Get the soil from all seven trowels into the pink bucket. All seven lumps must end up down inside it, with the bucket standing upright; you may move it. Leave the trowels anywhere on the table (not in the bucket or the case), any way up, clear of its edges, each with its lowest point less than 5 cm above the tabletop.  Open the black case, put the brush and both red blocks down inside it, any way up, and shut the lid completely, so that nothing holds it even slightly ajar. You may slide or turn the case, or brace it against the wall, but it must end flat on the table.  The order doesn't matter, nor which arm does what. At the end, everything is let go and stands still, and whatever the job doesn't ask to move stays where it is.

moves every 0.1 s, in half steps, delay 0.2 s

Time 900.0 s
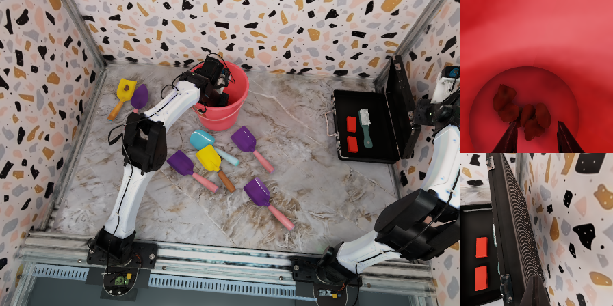C563 R645657366536567566593480469000 L498710407529589536589489455034

R510518514505500497500 L493474487497500503500
R522534532511500493500 L488446476495500503500
R512568532506502499500 L494388499512500499500
R496596526499504506500 L502338524534498496500
R461590517498506509500 L499302521548500495500
R432570516502506510500 L493288504553502498500
R393576517501500514500 L466322496543502500500
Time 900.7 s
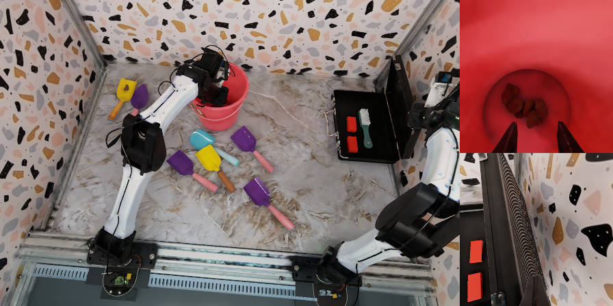C563 R647666370538564567592480467000 L497695409529585543589492456034

R376584513500498518500 L442368499531500501500
R385592509502498518500 L399438518515494505500
R395594508504500518500 L359490537502486508500
R415596504503500514500 L330520553497482507500
R429594502505500511500 L326524554497482507500
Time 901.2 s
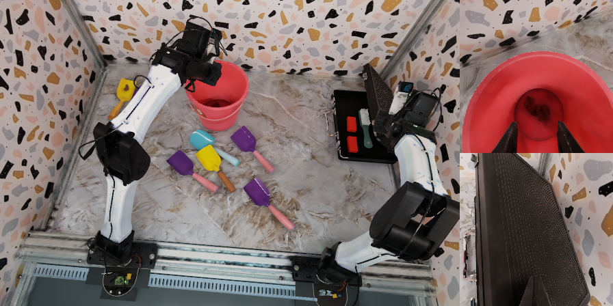C563 R626683374529568568595488471000 L486667409529575560590500457034

R446588498502500508500 L336534545497484505500
R458586496499500506500 L350532542499488502500
R472574496 L358548542499490502500
R480566494 L357562546499490502500
R485554495 L360592550497492503500
